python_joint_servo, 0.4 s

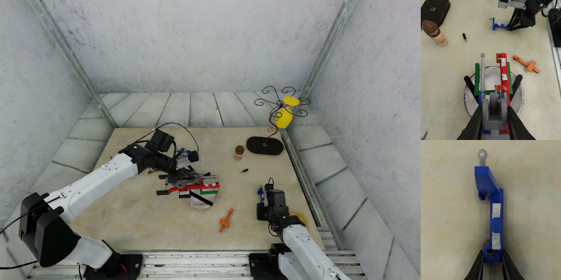R joints 2 52 12 -19 3 5, 210 -304 15, 52 -3 -85, -7 -100 0, 21. L joints -32 92 78 -46 35 43, 276 15 207, 5 -71 -70, -100 -7 1, 24. Camera -55 -55 792, 66 -1 -75, -1 -100 0
right.servo_j([0.036, 0.910, 0.212, -0.328, 0.045, 0.091])
right.gripper.move(0.021)
left.servo_j([-0.557, 1.601, 1.364, -0.798, 0.618, 0.755])
left.gripper.move(0.024)

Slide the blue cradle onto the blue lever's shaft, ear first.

right.servo_j([0.030, 0.870, 0.435, -0.645, 0.013, -0.019])
right.gripper.move(0.000)
left.gripper.move(0.000)
